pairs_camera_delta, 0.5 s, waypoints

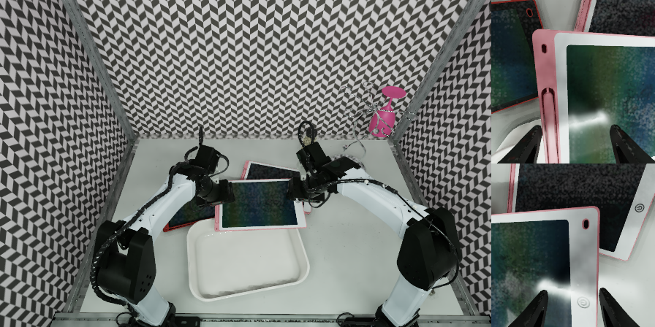R 163 106 884, -26 36 90, 97 14 22, 50. L -73 117 878, 30 38 88, 95 -22 -23, 63. Camera 882, 0 -63 -77

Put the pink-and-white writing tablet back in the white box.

R: position x=-49 y=+30 z=-46 rotation rx=+0.0 ry=-10.4 rz=-0.8 grip=+1 | L: position x=+2 y=+32 z=-53 rotation rx=+2.8 ry=+2.0 rz=-5.2 grip=-1
